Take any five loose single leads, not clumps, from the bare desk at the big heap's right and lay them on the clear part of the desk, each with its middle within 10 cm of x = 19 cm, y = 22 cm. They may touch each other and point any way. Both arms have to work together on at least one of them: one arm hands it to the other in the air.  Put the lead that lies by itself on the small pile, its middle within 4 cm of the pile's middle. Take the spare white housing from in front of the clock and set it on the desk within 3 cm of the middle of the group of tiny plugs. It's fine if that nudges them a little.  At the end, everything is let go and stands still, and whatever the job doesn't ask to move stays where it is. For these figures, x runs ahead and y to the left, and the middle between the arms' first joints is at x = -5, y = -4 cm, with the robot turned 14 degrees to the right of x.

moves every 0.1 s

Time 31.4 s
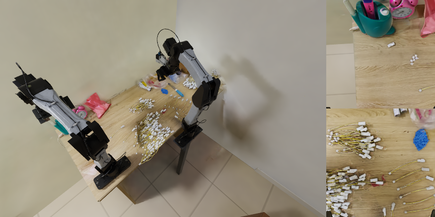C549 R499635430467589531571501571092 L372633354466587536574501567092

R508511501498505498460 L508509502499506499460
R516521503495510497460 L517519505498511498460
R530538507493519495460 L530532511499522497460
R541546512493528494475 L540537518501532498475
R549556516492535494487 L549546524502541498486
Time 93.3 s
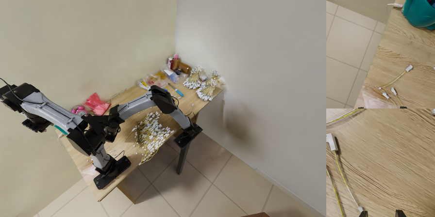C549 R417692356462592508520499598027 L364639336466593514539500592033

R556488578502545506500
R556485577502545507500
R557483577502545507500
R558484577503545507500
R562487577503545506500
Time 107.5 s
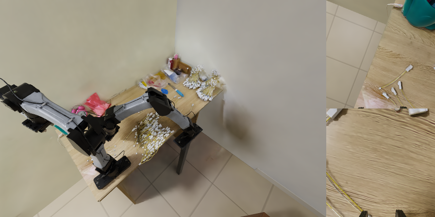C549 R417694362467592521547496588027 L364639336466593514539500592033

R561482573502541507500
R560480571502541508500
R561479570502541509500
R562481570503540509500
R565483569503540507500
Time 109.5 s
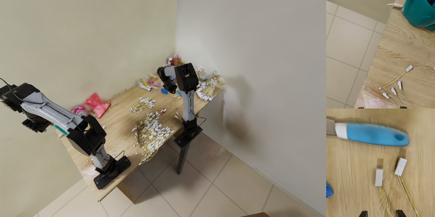C549 R521695461533591526568496426027 L364639336466593514539500592033

R511517513505506499500
R507507507505503499500
R509503500502503498500
R511502496500503497500
R511502497500503497500
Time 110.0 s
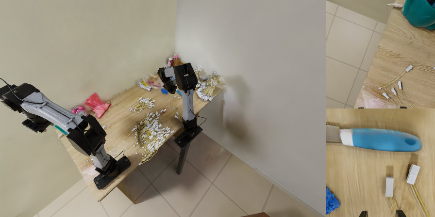C549 R520698464532590529566500425027 L364639336466593514539500592033

R511502497500502497500
R510502497500502497500
R509501497500502497500
R506499499
R504499499
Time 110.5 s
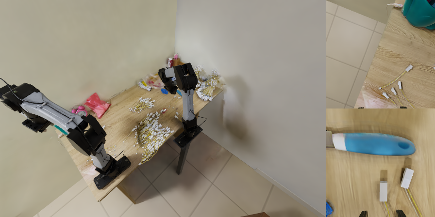C549 R523698463535589528565498424027 L364639336466593514539500592033

R502499499
hold
R499498501
R499498501
R499498501
R499498501
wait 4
R502509500
R505520499499500500500
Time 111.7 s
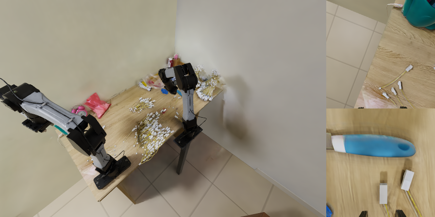C549 R523699464535589529564500423027 L364639336466593514539500592033

R507529498
R508534499496500499500
R505533501496500499500
R504529501497499499500
R502519499498498500500
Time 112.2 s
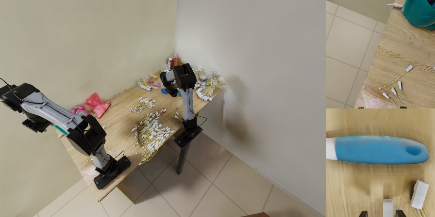C549 R525707466535589531562502422027 L364639336466593514539500592033

R502514496496498499500
R502511495496498499500
R501510496496498499500
R501510496496498499500
R501510496496498499500
